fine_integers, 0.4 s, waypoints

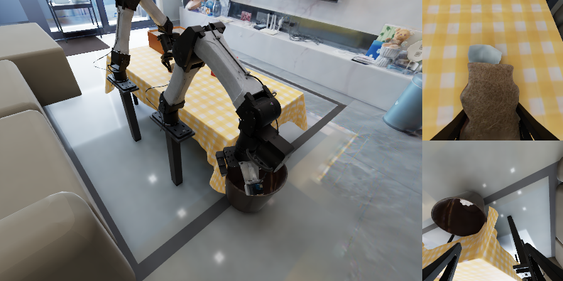R -4 -597 63, 8 13 -99, -87 49 0, 94. L 300 167 34, -7 -62 -78, -100 8 3, 62. Camera -350 -814 553, 52 51 -68, 74 -68 5
-384,-59737,6265,-15232,25922,1164,9433,30029,16741,3416,17521,-18724,5827,6206

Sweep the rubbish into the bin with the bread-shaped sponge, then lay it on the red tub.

-387,-59724,6236,-15232,25922,1165,9457,30933,9342,3363,16818,-19273,5776,4766
